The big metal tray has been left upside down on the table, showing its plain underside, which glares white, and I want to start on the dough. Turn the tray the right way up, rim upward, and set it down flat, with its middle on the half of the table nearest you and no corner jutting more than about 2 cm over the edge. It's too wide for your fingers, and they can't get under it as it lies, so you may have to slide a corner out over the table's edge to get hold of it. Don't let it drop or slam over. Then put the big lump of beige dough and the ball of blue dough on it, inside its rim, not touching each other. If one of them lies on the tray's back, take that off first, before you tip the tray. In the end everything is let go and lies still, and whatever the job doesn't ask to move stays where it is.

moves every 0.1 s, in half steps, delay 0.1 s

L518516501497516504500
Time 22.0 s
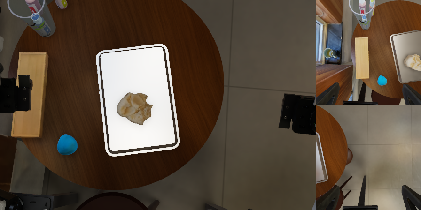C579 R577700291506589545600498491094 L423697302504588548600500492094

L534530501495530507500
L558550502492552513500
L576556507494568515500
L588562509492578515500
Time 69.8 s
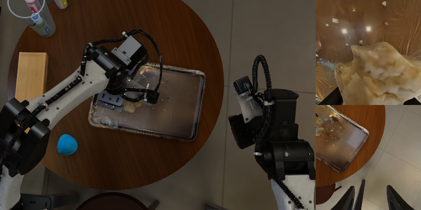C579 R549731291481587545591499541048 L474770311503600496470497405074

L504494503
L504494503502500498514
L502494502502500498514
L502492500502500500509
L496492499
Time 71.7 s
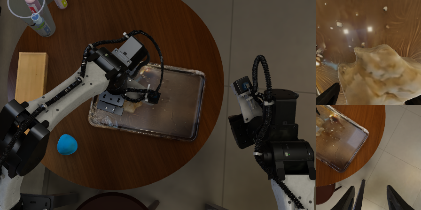C579 R549731291481587545591499541048 L475769311503600497469498405093

L496362497512494488500
L488330486514486484500
L456382453508464485500
L437444432500444486500
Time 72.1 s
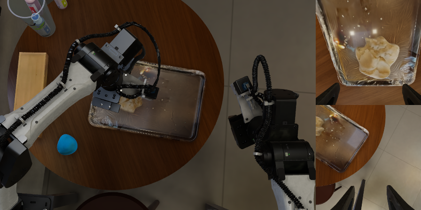C579 R549731291481587545591499541048 L475744311512599508474511404093

L419508418492428489496
L426534427490420486500
L437530444497414479495
L444520453504412474500
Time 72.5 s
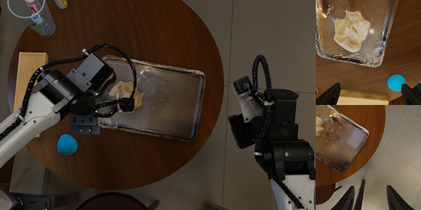C579 R549731291481587545591499541048 L460744295510599505503504400090

L446516454506410475500
L446518454506410475500
L448530456501412482495
L446538458498416488495
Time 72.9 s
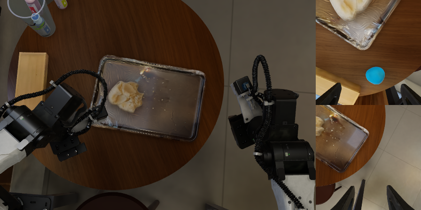C579 R549731291481587545591499541048 L447746282515598511543503410087

L460538472497430492500
L468534481497442493500
L484524496499458496500
L492522503500470498500
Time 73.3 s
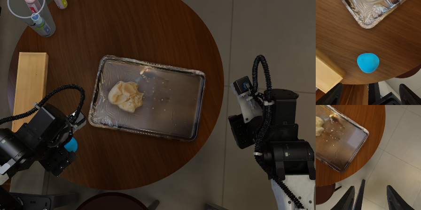C579 R549731291481587545591499541048 L439750274514598513571499429084

L497518508500480498500
L499518508500488500500
L503514510502492498500
L503514510502494500500
